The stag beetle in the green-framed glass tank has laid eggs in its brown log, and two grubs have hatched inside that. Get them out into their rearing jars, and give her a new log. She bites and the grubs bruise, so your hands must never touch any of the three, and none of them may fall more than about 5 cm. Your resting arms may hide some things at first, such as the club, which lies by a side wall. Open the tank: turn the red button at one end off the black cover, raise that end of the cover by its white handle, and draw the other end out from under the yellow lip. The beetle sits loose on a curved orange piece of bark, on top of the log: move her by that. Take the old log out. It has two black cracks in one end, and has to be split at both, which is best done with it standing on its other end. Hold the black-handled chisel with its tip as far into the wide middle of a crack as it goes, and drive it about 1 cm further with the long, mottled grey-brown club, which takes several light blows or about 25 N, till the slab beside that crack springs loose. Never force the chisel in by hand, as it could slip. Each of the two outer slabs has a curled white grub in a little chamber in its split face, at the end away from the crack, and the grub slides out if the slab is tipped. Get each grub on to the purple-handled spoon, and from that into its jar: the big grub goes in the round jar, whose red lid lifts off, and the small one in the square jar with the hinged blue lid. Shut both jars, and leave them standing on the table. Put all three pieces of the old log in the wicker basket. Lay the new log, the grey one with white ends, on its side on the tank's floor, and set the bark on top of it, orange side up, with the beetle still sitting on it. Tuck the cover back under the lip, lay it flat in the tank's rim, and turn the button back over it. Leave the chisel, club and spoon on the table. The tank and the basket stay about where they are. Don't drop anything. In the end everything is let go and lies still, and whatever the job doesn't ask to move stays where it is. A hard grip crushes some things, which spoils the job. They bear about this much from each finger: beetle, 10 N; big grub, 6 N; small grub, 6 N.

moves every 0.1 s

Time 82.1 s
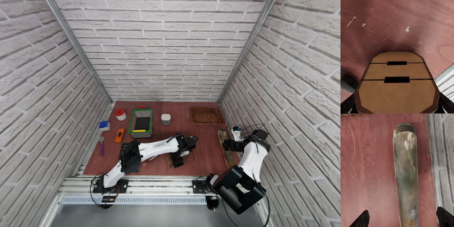C551 R605667320502591541600501494095 L508689302486599494536499407093

L497500499
L497500499
L497500499
L497500499
L497500499
L497500499
L498500499
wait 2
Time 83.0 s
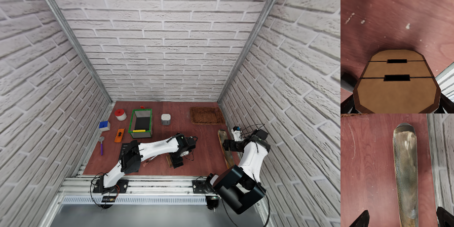C551 R605667320502591541600501494095 L507689302485599493536499407093

hold
hold
L500501500500500501494
L500501500500500501494
L500501500500500500488
L499501500500500500488
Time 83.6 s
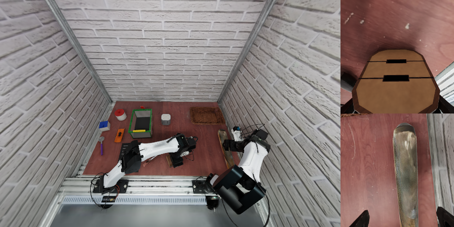C551 R605667320502591541600501494095 L507689302484598493536499407081

L499501500500500500488
L500500500500500500488
L499501500500500500488
L500500500500499500488
L500500500500499500494
